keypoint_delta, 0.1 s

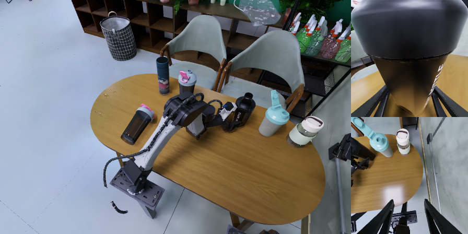R 451 403 193, 28 88 38, 83 -1 -56, 60. L 312 660 539, 97 1 24, 24 3 -97, 76. Camera 714, 0 78 63, 100 0 0

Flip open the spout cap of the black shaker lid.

R500500500497500502504500497 L498497501506499495492505521
